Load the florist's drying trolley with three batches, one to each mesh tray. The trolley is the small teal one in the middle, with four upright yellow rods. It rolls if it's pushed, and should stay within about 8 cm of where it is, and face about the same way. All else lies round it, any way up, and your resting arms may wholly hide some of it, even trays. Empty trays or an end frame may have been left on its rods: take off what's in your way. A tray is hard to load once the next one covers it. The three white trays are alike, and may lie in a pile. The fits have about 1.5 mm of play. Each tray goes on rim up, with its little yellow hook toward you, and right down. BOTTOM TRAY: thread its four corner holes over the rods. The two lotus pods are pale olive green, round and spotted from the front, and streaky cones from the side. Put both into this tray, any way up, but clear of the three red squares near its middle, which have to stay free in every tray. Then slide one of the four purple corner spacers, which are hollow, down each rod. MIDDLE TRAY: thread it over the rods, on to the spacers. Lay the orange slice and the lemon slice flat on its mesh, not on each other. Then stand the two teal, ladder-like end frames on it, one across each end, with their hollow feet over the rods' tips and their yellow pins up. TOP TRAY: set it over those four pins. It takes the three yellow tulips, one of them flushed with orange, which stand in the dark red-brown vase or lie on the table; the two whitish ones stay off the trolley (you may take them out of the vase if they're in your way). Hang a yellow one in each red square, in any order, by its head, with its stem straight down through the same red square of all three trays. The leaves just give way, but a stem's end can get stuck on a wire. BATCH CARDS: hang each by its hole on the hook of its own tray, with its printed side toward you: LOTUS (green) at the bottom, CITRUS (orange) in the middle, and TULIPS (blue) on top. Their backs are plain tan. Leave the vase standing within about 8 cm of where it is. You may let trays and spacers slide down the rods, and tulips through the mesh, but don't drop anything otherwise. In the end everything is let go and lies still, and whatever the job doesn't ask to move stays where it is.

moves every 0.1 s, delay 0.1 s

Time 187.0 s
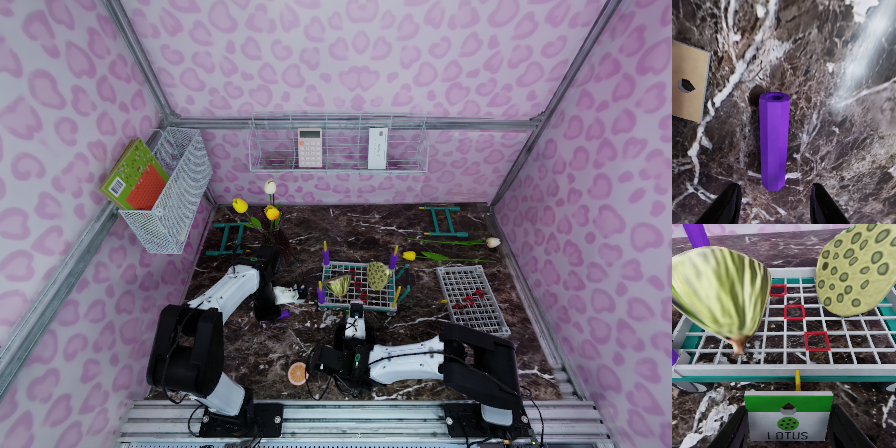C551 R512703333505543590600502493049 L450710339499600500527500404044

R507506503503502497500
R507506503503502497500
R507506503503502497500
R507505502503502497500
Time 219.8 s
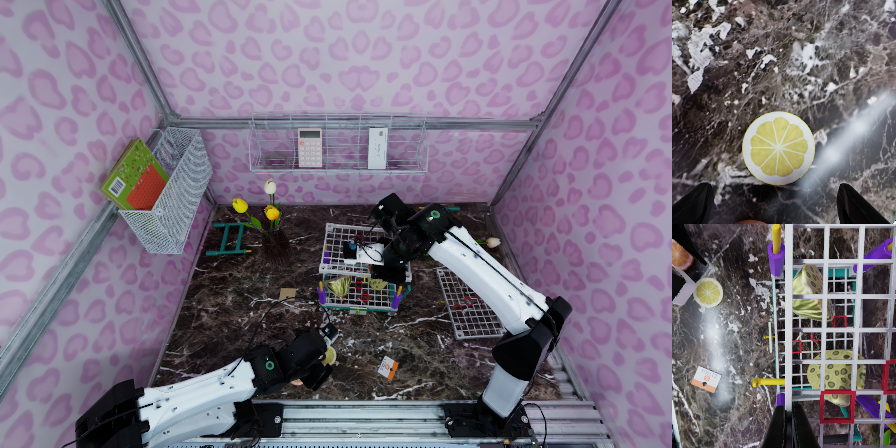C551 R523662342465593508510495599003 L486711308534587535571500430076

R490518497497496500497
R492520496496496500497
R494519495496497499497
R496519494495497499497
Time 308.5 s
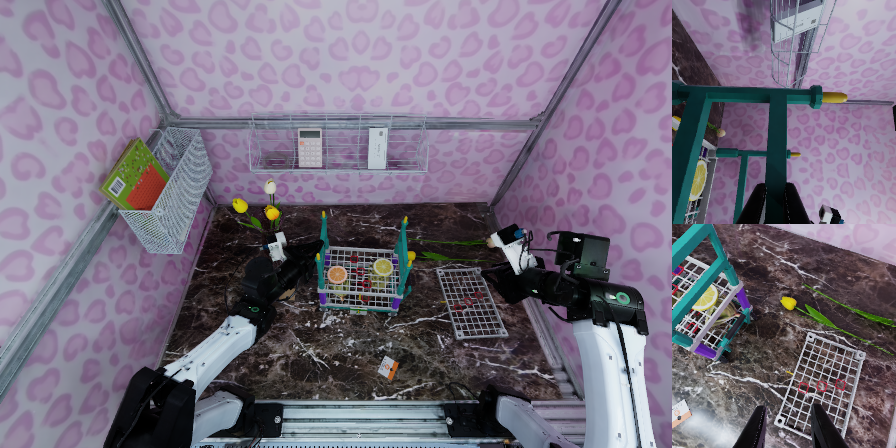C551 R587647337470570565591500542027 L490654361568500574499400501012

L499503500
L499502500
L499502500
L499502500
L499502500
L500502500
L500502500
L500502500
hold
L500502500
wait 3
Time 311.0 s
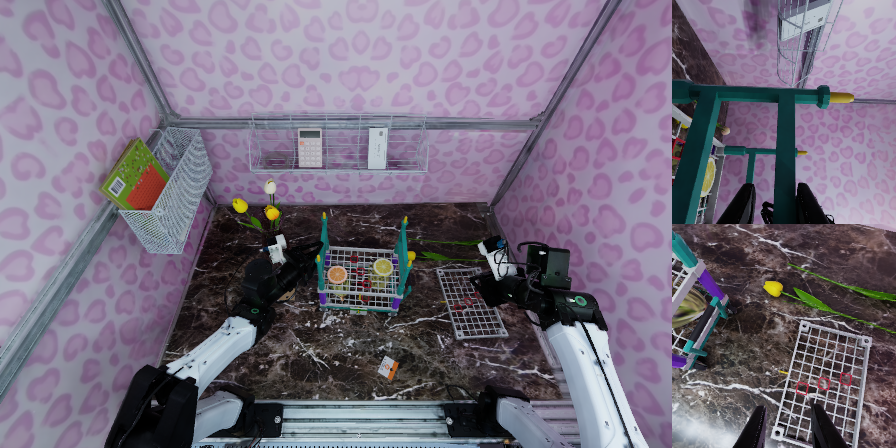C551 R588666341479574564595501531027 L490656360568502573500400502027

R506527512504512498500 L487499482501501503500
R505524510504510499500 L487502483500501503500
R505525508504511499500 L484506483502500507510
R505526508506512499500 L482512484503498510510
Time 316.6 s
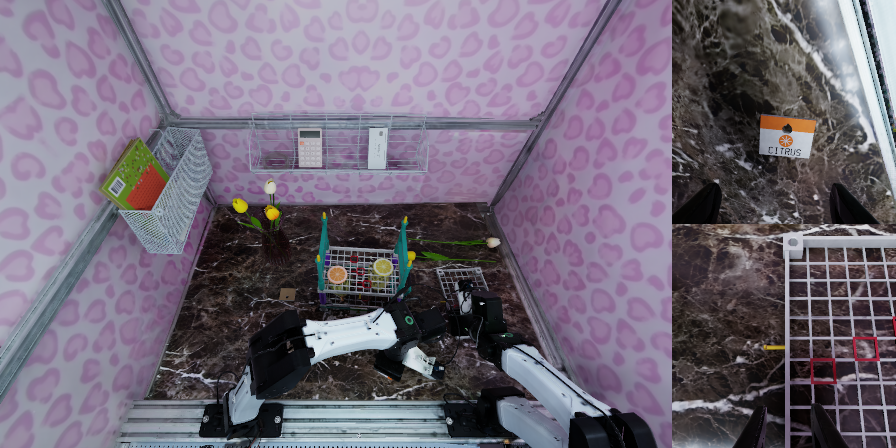C551 R587711338497577564600500505027 L537705304506600501454503411067

L499508496501504505500
L499507496501503505500
L500505496501502504500
L498506496501502504500
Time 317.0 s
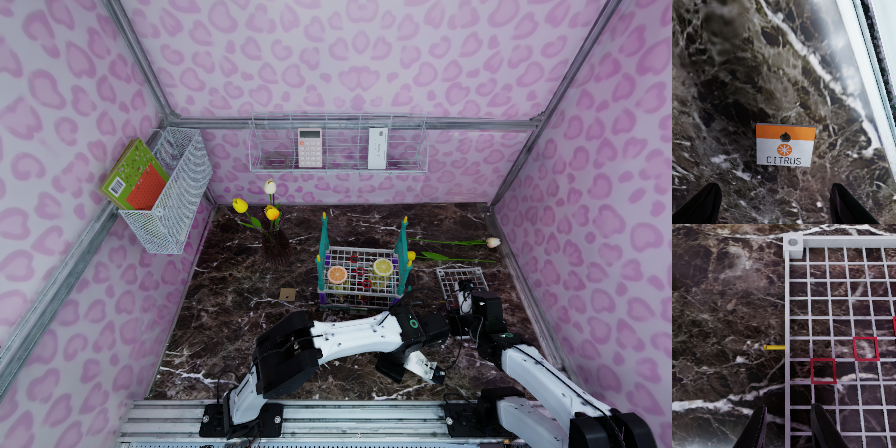C551 R587711338497577564600500505027 L537707304503600501451502413067

L497506497501501504500
L495507497500501504500
L494507496500501505500
L492507496500501505500
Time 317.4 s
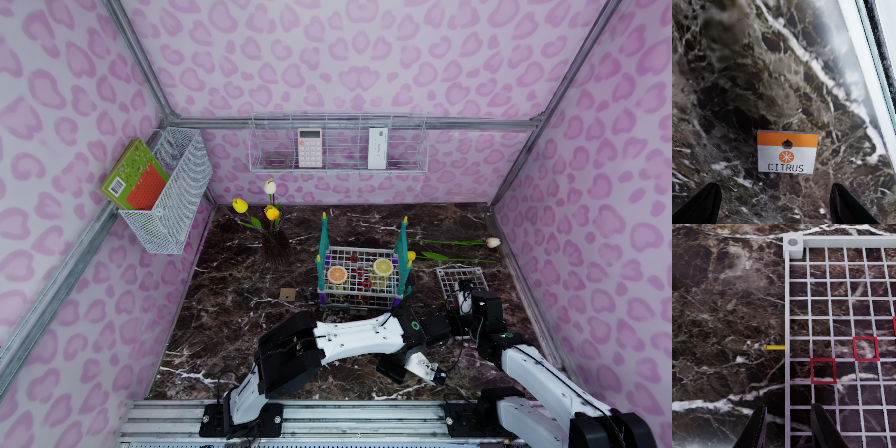C551 R587711338497577564600500505027 L538708304504600501450503413067

L492506495500501506500
L491506495500501506500
L492505495500501505500
L492504496500500505500
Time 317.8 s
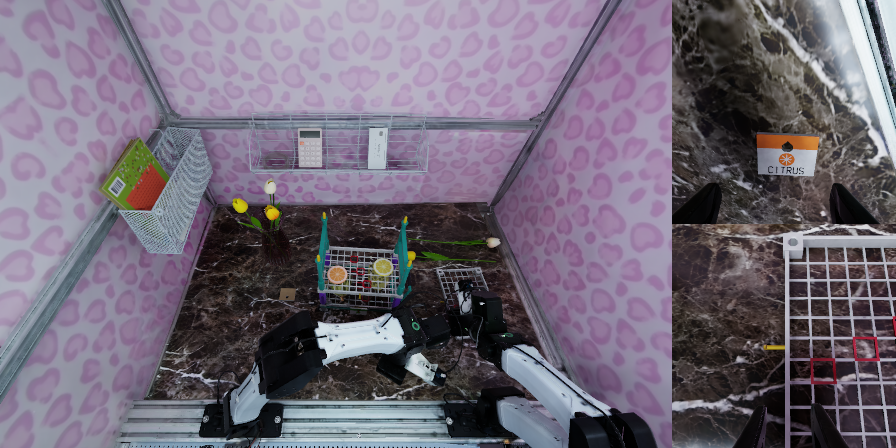C551 R587711338497577564600500505027 L538709304504600501450503414067

L492504496499500505500
L492503497499500504500
L494502499499500503500
L497499499
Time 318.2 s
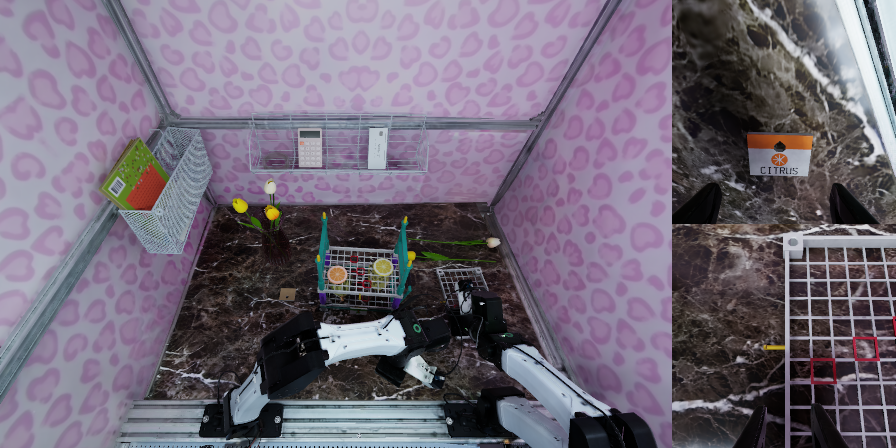C551 R587711338497577564600500505027 L537710303500600501449501414067

hold
hold
hold
hold
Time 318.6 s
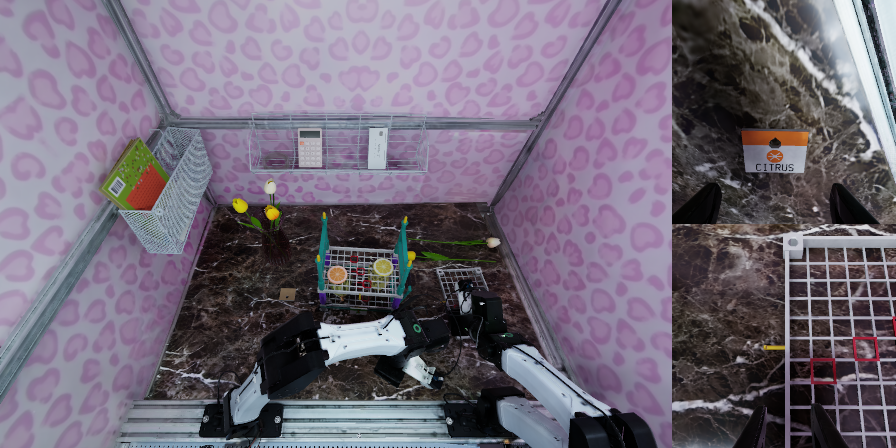C551 R587711339497577564600500505027 L536710302499600501449500414067

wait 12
L503503501501500499500
L505508502501499498500
L506514502
L505519501501500498500
L501519500
L499519499
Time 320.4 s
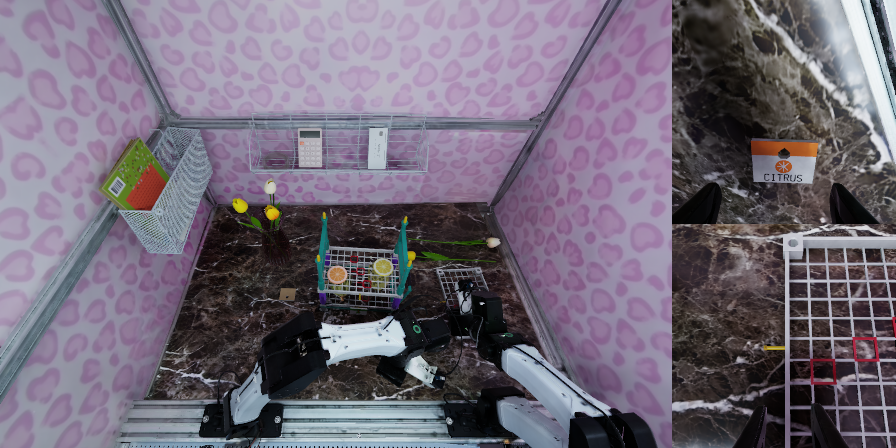C551 R587711339497577564600500505027 L538712303502600502449502414067

L499517499
L498517499500500502500
L497518498
L496518498
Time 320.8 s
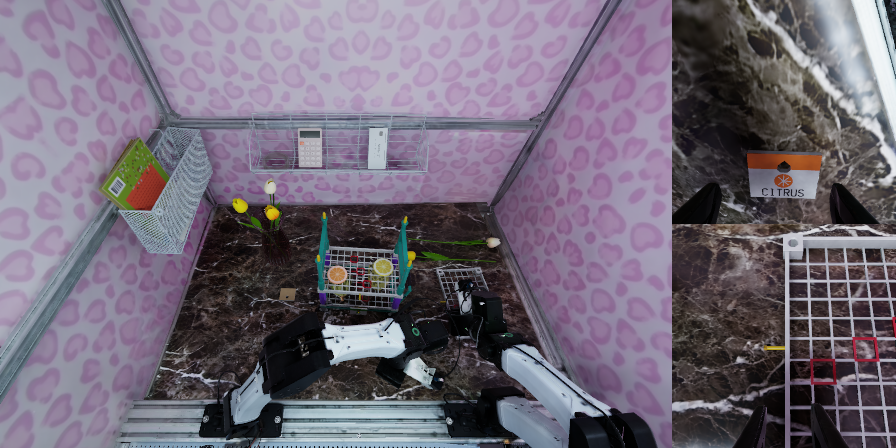C551 R587711339497577564600500505027 L538715303502600502449503414067

L496514498
L496512498
L496512498
L495512498
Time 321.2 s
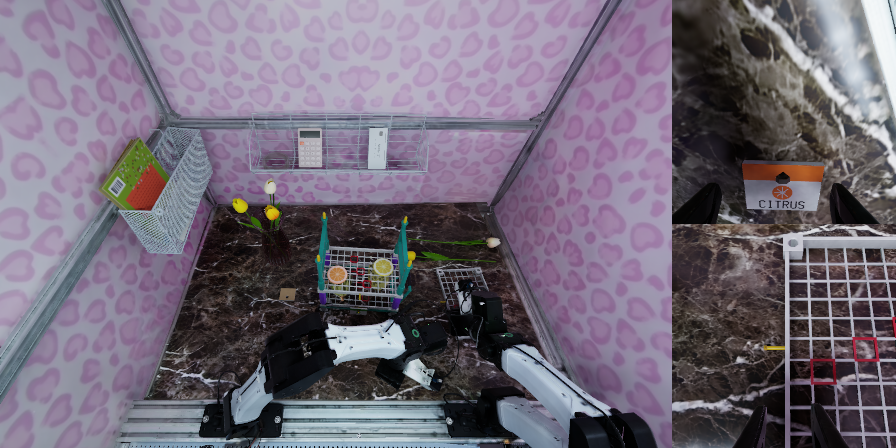C551 R587711339497577564600500505027 L538717303502600502449502414067

L495510498
L497508498
L497508498
L497507498
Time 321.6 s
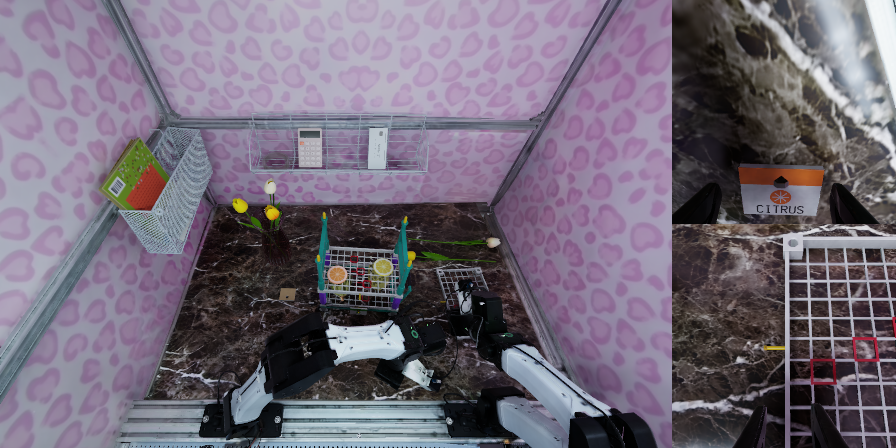C551 R587711339497577564600500505027 L538718303502600502449502414067

L496507499
L496507499
L497505499
L499503500
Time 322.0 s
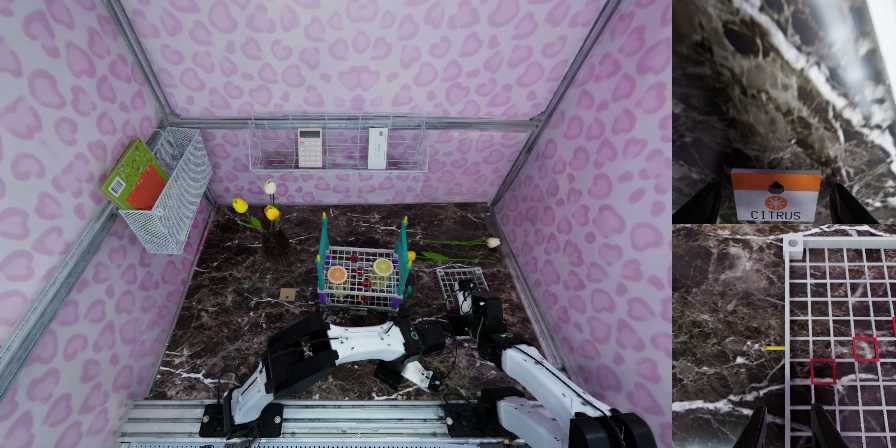C551 R587711339497577564600500505027 L537720302501600501449501414067

hold
hold
hold
hold
L499500500500500501477
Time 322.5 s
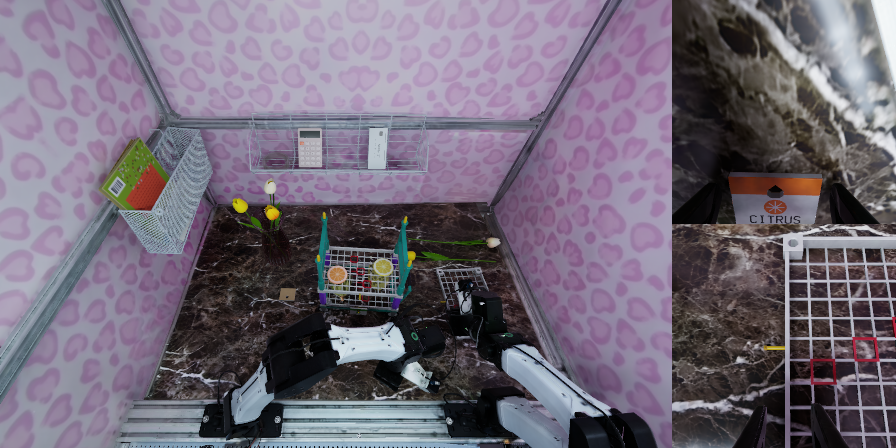C551 R587711339497577564600500505027 L537720302500600502449502414067

L499500500500500501477
L499500500499500501487
L500500500499500501495
L500499500500500501495
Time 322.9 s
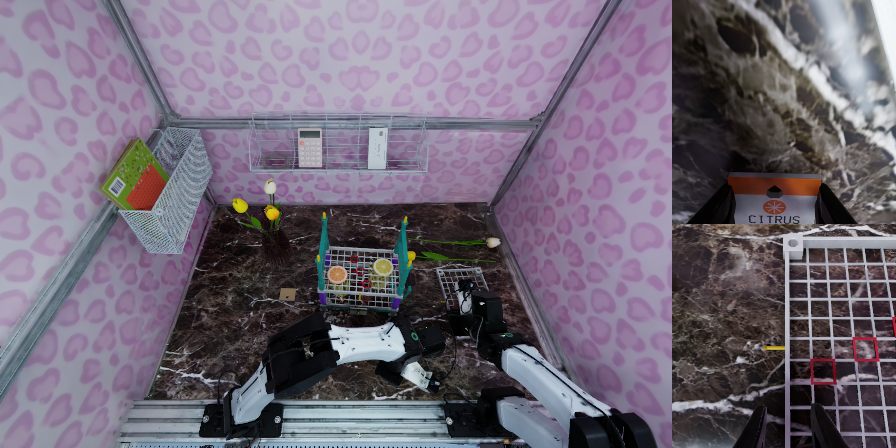C551 R587711339497577564600500505027 L537720302500600502449502414049

L500499500500500501495
L498495499499500501506
L496491499499500502500
L495482498
L497475499
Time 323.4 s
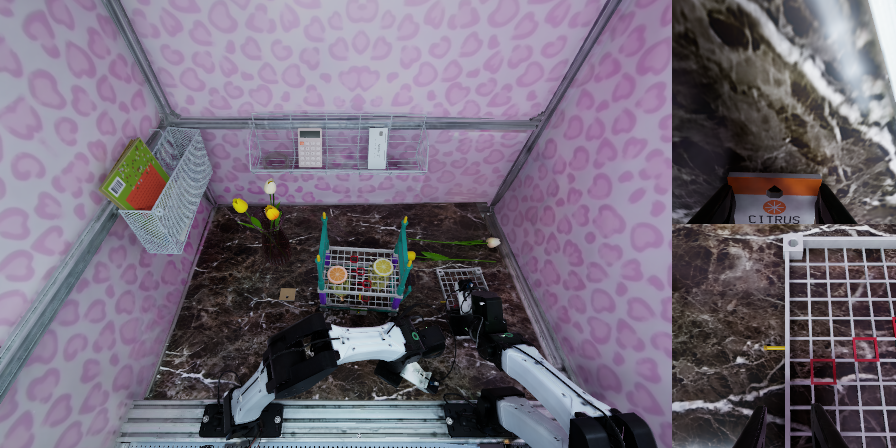C551 R587711339497577564600500505027 L536720302498600501449500414049

L503469501
L508466502501500495500
L508471502502500495500
L504478501501500495500
